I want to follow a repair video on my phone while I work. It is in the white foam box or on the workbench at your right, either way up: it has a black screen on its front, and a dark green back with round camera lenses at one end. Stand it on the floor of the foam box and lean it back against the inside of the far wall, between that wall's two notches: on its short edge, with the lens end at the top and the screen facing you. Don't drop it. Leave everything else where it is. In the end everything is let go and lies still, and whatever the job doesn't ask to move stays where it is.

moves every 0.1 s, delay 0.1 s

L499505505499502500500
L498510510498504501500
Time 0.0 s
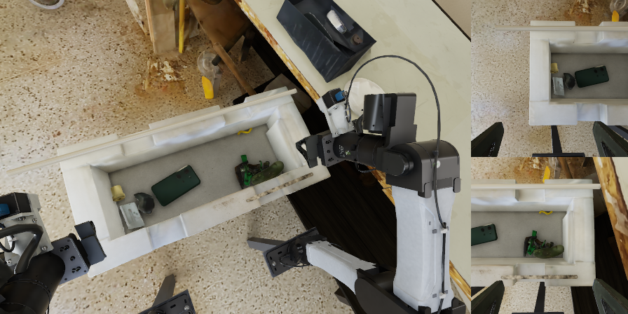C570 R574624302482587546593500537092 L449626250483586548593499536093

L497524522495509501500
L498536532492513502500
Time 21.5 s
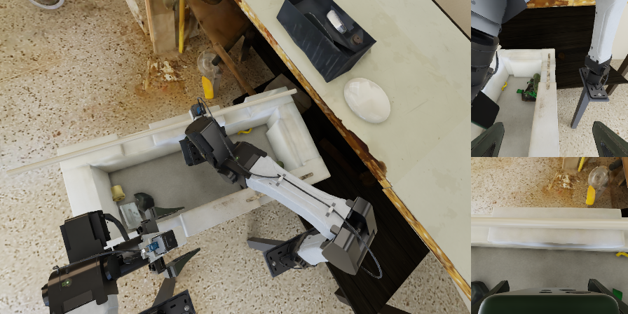C570 R505669314471579554591506541082 L505641251588530537538502408092

R510530510502504494490
R509526512503504495490
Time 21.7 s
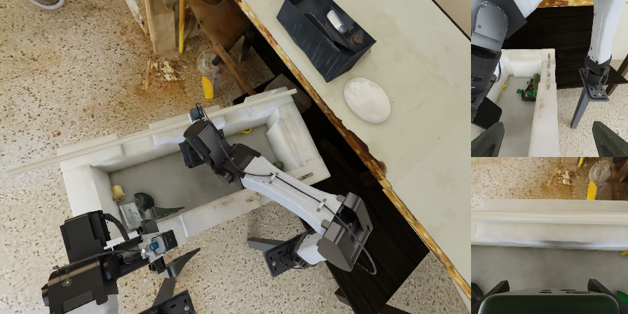C570 R504674314471579554591506541082 L505641251588530537538502408092

R511524511502504494490
R512519509502504494490
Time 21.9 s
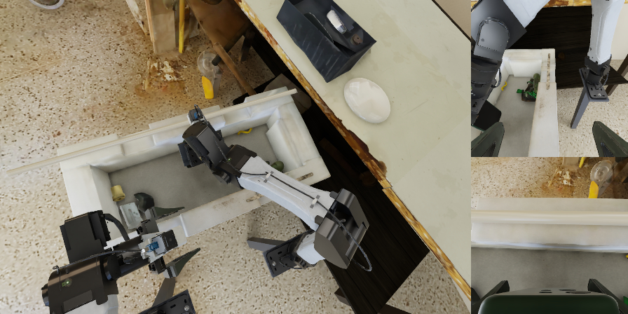C570 R504677315471579554591505540082 L505641251588530537538502408092

R512516509502504495490
R512514509502504495490
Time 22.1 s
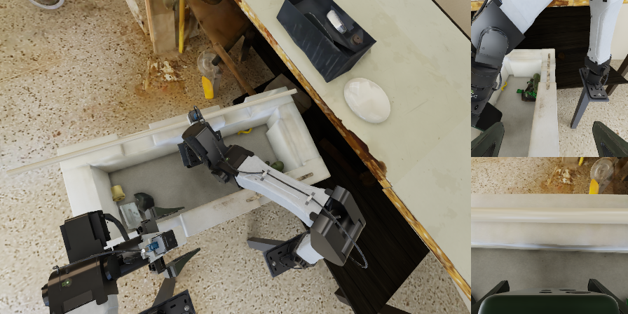C570 R504679315472579554591505540082 L505641251588530537538502408092

R512515509502504495490
R512516508502504495490
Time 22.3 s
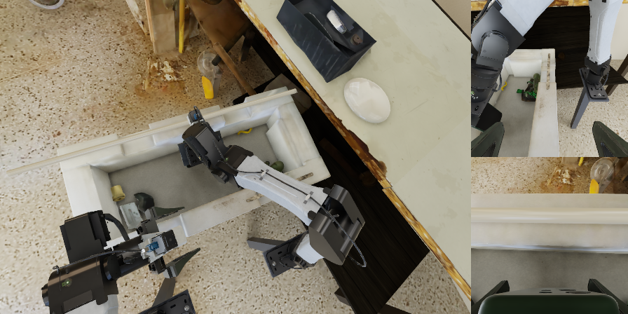C570 R504680316472579554592506540082 L505641251588530537538502408092

R511516508502504495490
R511514507502503495490
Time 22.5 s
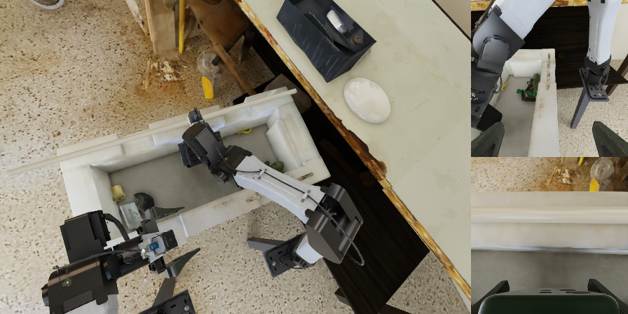C570 R504682316472579554592506540082 L505641251588530537538502408092

R512512507502503495490
R512511507502503494490
